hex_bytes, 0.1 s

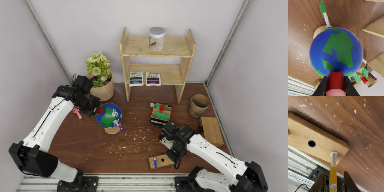R 163 796 242, 1 100 -1, 75 1 66, 29. L -243 648 437, 26 92 28, 44 -37 82, 28. Camera 883, 0 77 64, 100 0 0

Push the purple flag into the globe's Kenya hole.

84F7F17427FF8677E4AF1800800800800800800DAA
